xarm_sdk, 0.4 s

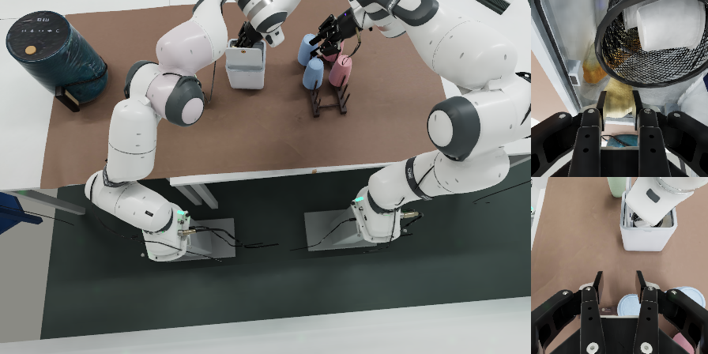R 472 -182 242, 0 71 -71, 100 -6 -7, 43. L 585 80 119, 7 57 -82, -100 6 -5, 28. Camera -221 28 1098, 29 -2 -96, -8 -100 -1
right.set_servo_cartesian([472.2, -182.2, 241.7, -174.3, -44.6, 82.2])
right.set_gripper_position(421)
left.set_servo_cartesian([584.5, 80.3, 118.6, -176.5, 35.0, -91.4])
left.set_gripper_position(270)

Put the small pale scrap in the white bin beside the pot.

right.set_servo_cartesian([472.3, -182.3, 241.6, -174.3, -44.5, 82.4])
right.set_gripper_position(425)
left.set_servo_cartesian([584.6, 80.3, 118.5, -176.6, 34.9, -91.4])
left.set_gripper_position(425)
